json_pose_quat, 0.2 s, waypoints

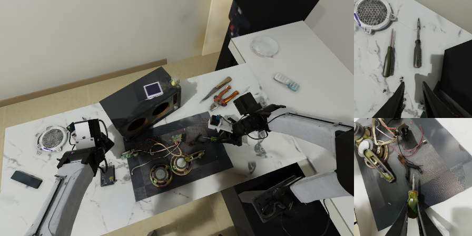R 292 -206 29, 13 56 -82, 80 -55 -25, 19. L 455 243 70, 48 16 -86, 40 -92 5, 36. Camera 171 40 720, 37 -17 -91, -41 -91 0
{"right": {"position": [0.292, -0.206, 0.029], "rotation": [0.236, -0.859, -0.412, -0.189], "gripper": 0.019}, "left": {"position": [0.455, 0.243, 0.070], "rotation": [0.028, -0.944, -0.203, -0.260], "gripper": 0.036}}

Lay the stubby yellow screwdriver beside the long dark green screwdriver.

{"right": {"position": [0.300, -0.195, 0.087], "rotation": [0.240, -0.853, -0.413, -0.208], "gripper": 0.000}, "left": {"position": [0.426, 0.234, 0.101], "rotation": [-0.035, -0.936, -0.232, -0.264]}}
